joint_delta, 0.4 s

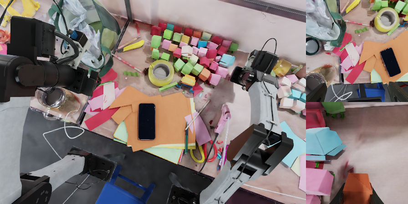R joints -4 137 114 -36 -1 -1, 585 -264 65, 52 -1 -86, -4 -100 -1, 31. L joints 12 78 97 -85 7 12, 275 266 304, 42 -3 -91, -4 -100 2, 92. Camera 144 1 768, 26 9 -96, 34 -94 0

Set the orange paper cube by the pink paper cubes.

R500523481502510512499
